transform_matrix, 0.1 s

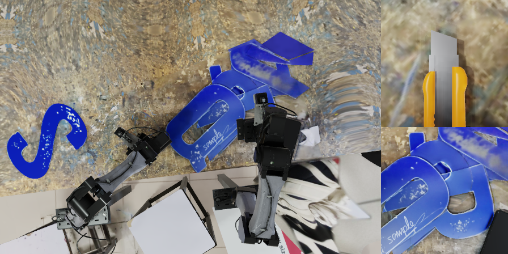R 278 -357 322, 48 -2 -88, -2 -100 1, 92. L 264 72 17, 31 32 -89, 72 -70 -1, 27. Camera 211 -149 1422, 6 0 -100, -12 -99 -1
right matrix: 0.878 -0.017 0.478 0.278 -0.008 -1.000 -0.020 -0.357 0.478 0.013 -0.878 0.322; gripper: 0.092
left matrix: 0.625 0.718 0.307 0.264 0.640 -0.696 0.325 0.072 0.447 -0.007 -0.895 0.017; gripper: 0.027

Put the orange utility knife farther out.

right matrix: 0.878 -0.017 0.478 0.278 -0.009 -1.000 -0.020 -0.357 0.478 0.013 -0.878 0.322
left matrix: 0.660 0.677 0.324 0.269 0.604 -0.736 0.306 0.072 0.446 -0.006 -0.895 0.042; gripper: 0.012
